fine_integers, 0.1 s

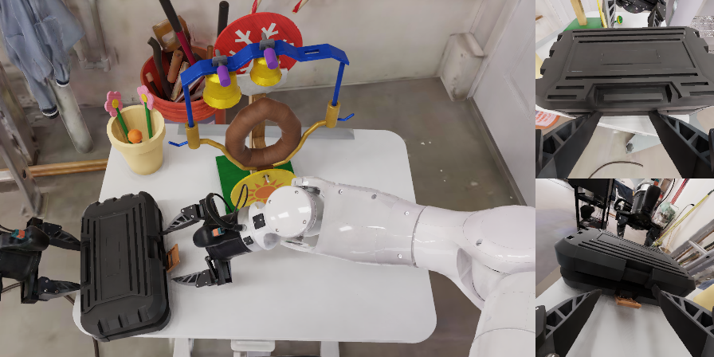R 387 129 57, -4 84 -54, 92 25 32, 78. L 371 289 29, 13 -70 -71, -98 -17 0, 72. Camera 7 -15 868, 56 -3 -83, -1 -100 3
38668,12871,5676,-12715,-19856,-10489,7807,37107,28920,2896,19289,-16223,8060,7239

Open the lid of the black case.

38113,13712,6278,-14140,-19157,-11175,7806,37072,28783,2909,19246,-16222,8065,7320
